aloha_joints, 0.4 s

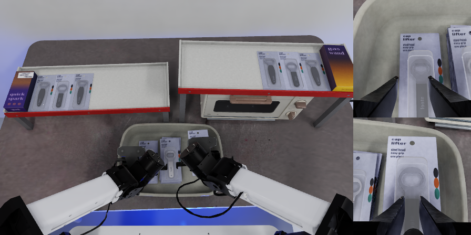R joints 49 86 53 -27 27 38, 288 -92 94, 60 3 -80, 7 -100 1, 18. L joints -48 89 46 -20 -27 -42, 283 106 61, 61 1 -79, 1 -100 -1, 36. Camera 1 -6 873, 48 -1 -88, -1 -100 0
[-0.833, 1.562, 0.810, -0.356, -0.474, -0.730, 0.41, 0.859, 1.497, 0.917, -0.470, 0.467, 0.656, 0.20]

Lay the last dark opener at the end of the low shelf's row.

[-0.849, 1.598, 0.817, -0.335, -0.478, -0.752, 0.41, 0.837, 1.457, 0.974, -0.555, 0.452, 0.631, 0.00]
